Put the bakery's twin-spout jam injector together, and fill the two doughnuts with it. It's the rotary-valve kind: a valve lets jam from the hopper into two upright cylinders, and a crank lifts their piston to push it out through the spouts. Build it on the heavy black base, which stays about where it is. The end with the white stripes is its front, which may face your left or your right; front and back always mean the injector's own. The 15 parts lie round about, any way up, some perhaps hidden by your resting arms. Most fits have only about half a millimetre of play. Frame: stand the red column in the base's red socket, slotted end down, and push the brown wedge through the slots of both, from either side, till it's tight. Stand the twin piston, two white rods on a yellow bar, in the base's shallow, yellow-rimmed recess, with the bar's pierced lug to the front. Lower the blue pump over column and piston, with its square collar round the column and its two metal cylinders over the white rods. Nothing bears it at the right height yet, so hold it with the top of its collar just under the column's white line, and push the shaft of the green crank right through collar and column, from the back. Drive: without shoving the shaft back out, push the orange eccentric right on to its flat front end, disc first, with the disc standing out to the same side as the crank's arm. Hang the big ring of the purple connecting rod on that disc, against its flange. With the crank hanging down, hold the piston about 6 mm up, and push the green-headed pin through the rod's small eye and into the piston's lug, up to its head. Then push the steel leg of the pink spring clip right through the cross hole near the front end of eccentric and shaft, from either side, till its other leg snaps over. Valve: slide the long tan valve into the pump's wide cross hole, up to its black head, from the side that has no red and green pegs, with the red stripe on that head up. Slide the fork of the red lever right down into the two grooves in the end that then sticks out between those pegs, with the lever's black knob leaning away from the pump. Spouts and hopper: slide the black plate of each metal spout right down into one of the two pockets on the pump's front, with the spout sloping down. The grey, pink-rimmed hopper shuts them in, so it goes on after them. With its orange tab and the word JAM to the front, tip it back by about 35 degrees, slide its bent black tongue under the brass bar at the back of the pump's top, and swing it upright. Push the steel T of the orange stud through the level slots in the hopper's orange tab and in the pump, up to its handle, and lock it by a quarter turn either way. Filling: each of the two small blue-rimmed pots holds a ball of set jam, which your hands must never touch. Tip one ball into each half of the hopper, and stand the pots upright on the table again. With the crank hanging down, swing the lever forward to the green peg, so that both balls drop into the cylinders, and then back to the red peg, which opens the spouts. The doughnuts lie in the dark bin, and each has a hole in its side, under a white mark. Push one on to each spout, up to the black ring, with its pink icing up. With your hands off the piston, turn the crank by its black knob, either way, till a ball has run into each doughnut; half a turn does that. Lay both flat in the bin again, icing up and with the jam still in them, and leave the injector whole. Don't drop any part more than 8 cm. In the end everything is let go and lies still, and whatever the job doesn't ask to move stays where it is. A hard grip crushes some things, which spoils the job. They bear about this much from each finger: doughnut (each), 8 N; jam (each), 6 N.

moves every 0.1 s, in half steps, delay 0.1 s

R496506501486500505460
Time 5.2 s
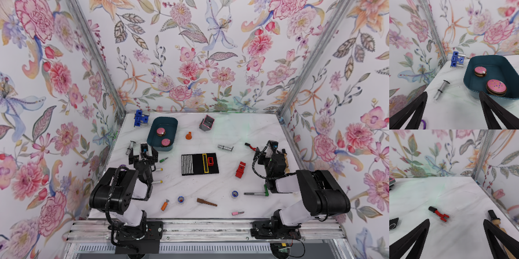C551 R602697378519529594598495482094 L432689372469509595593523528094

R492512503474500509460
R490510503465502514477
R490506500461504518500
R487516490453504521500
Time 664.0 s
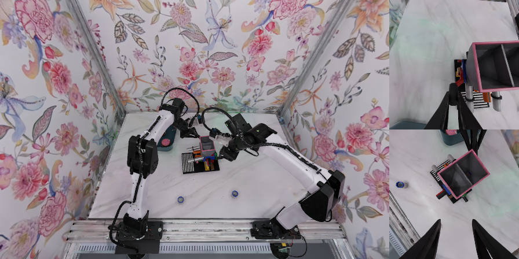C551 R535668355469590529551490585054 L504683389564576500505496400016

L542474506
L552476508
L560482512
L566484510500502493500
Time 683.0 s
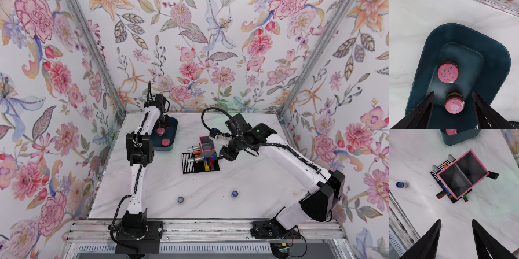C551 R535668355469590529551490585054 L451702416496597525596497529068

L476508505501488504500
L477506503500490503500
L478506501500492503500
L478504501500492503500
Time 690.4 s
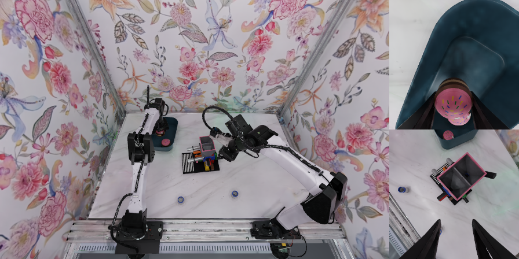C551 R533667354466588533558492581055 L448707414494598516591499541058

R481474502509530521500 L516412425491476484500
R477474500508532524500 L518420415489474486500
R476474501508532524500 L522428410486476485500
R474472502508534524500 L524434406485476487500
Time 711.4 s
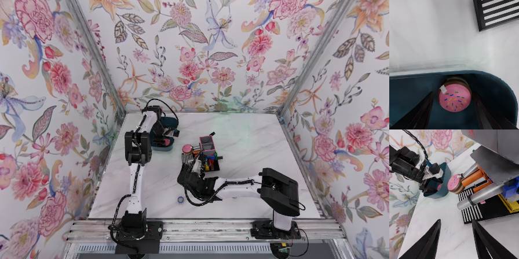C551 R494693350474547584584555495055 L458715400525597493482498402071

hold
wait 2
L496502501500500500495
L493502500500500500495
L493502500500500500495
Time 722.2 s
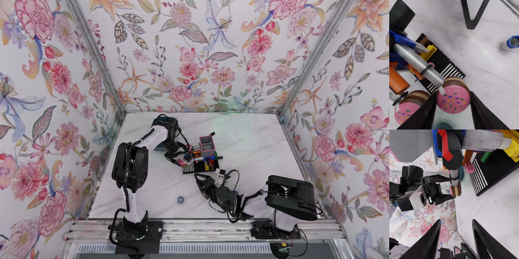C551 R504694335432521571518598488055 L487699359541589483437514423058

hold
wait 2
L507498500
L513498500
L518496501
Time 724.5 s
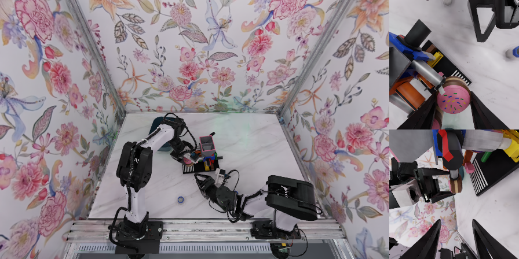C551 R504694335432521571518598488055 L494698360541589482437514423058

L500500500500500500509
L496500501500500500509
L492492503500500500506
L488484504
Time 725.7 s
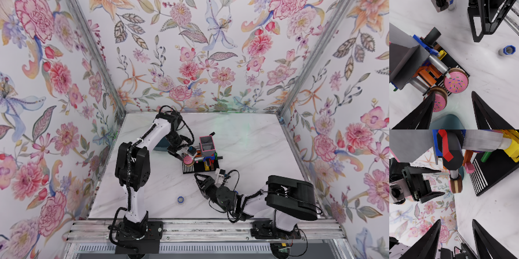C551 R504694335432521571518598488055 L491689362541589482438513423066

L492502499
L492502499
L493502500
L494502499
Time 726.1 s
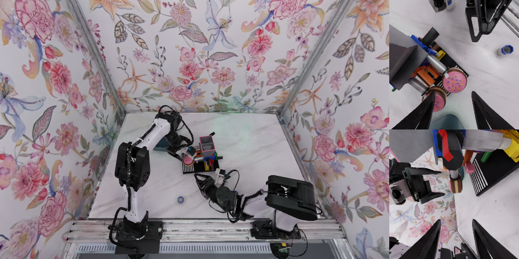C551 R504694335432521571518598488055 L490689362541589482438514423066

L496502498
hold
hold
hold
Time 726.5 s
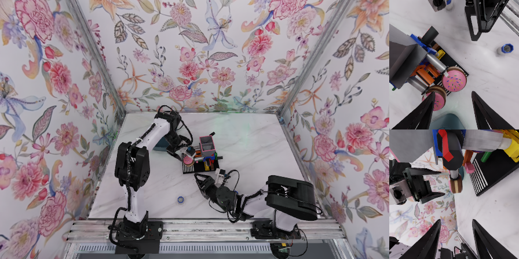C551 R504694335432521571518598488055 L490689362541589482437514423066

hold
R528510507493500490475
R557520515487500483475
R568524516483498481487
R574530509477498480500
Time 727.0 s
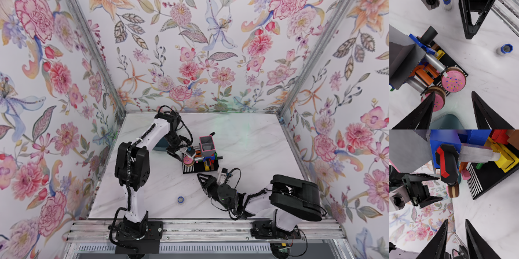C551 R511695339436526572522596485030 L490689361541589482437513423066

R574544501472496476500
R582552498468494474500
R586546504466498478500
R586544507464500482500
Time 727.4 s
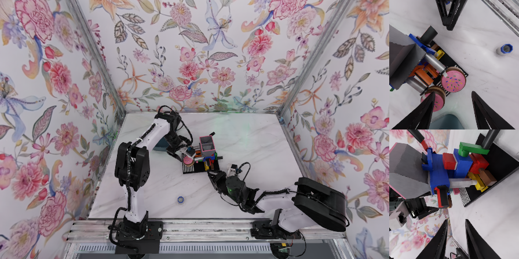C551 R523697343441539571528592473030 L490689361541589482437513423066

R580540507462500486500
R571530514461502492500
R561514521462504496500
R547494529465504504500
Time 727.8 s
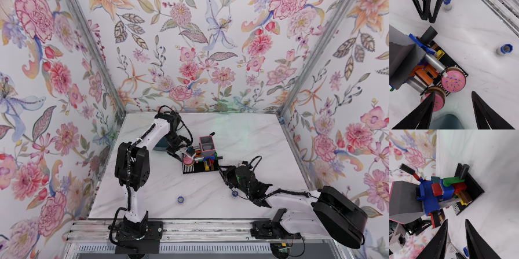C551 R538700350450553569530585457030 L490689361541589482437513423066

R536482541466506508500
R528480547466506511500
R518486539467504513500
R508510540460506513500
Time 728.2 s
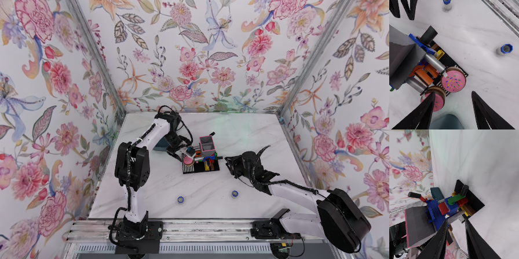C551 R545694362454559567521580444030 L490689361541589482437513423066

R501526537454506512500
R495526524463504511500
R491530512464502509500
R488534501467502510500
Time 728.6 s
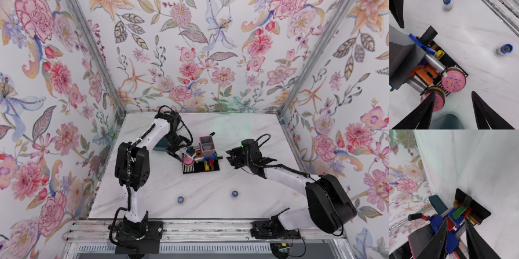C551 R546697369455568558515570430030 L490689361541589482437513423066

R486538505466502508500
R488530501473502508500
R489524496478500507500
R488518491482500506500
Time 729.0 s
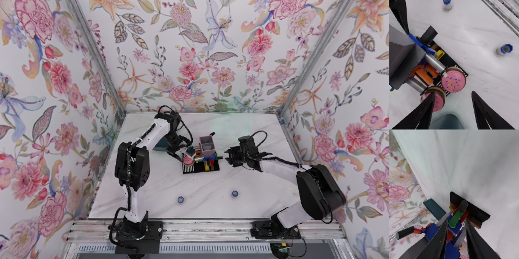C551 R545703371455574550512560421030 L490689361541589482437513423066

R490518493482500506500
R490520493484500505500
R490518493484500505500
R490518493482500503500
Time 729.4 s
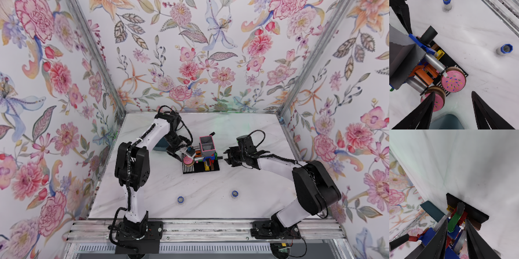C551 R545706371455577546511555417030 L490689361541589482437513423066

R491516492485500504500
R491510492488500504500
R494506489491500504500
R494502489492500503500
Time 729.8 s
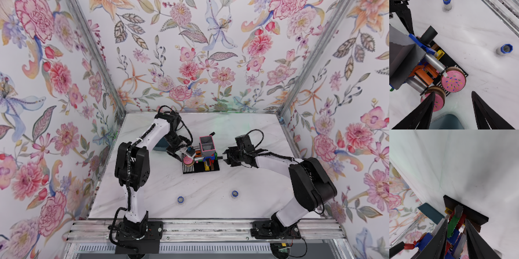C551 R544708371456579543510552415030 L490689361541589482437513423066

R494502492494498505500
R494502492495498504500
R494500492495498504500
R495500494
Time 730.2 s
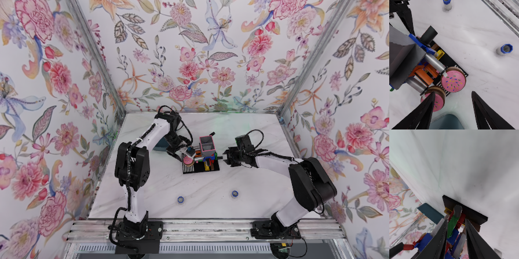C551 R544708371455579542509551415030 L490689361541589482437513423066

R496500495
R498500497
hold
hold
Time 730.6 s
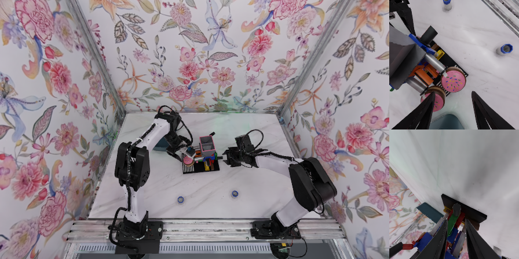C551 R543708370454579541509550414030 L490689361541589482437513423066

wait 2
R494508502
R488516507500498500500
R486524511
R485522517
R484508515
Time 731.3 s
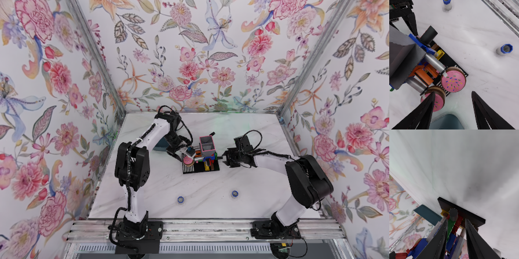C551 R543712370455581538510547412030 L490689361541589482437513423066

R482502516507498502500
R483500518507498502500
R483504518507500502500
R487506513
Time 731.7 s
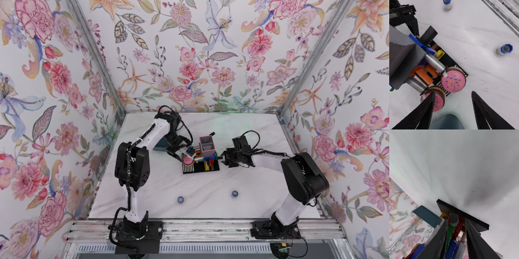C551 R542714372454580539510548413030 L490689361541589482437513423066

R486506511
R487506513
R487506513
R490502510
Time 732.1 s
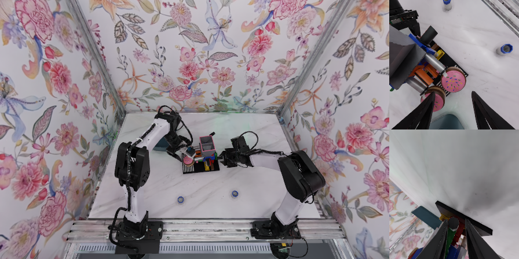C551 R540716373454580538509547412030 L490689361541589482437513423066

R492498509
R493494508
R493496508
R495496506
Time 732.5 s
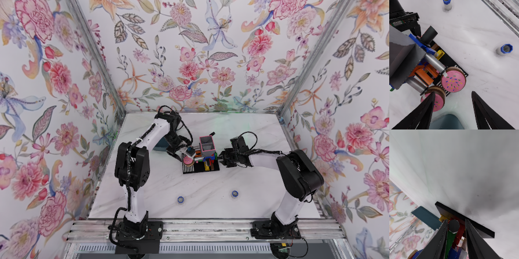C551 R540716373454580539509548413030 L490689361541589482437513423066

R495496506
R495496504
R498498504
hold
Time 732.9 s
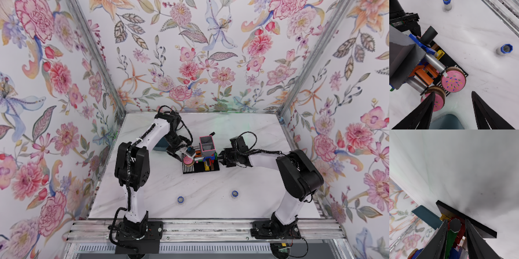C551 R539715373453579540510549413030 L490689361541589482437513423066

hold
hold
hold
R505502504500500500495
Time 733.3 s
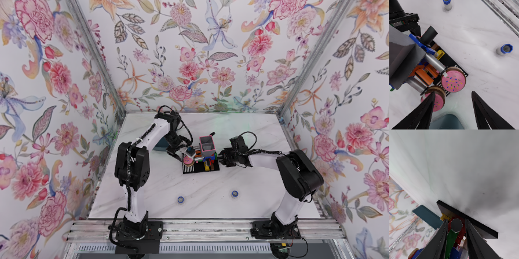C551 R539715374453579540509550414030 L490689361541589482437513423066

R509502506502500499495
R508502504502500499490
R504500502502500499490
R503500500500500500490
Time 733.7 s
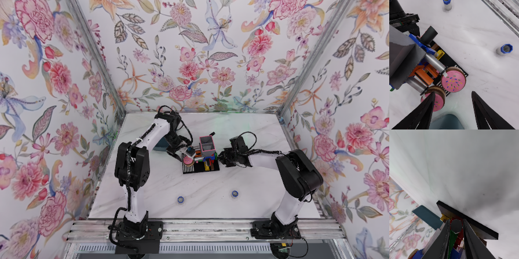C551 R539716374453579540509550414018 L490689361541589482437513423066

R506500501499500498491
R506500501500500500492
R503500500500500500495
R503500500500500500495
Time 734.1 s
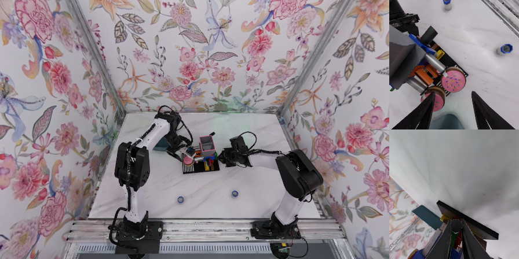C551 R539716374453579540510550414016 L490689361541589482437513423066

R503500500500500500505
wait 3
R504500495
R502498489
R502498483
R503498478
R504496472
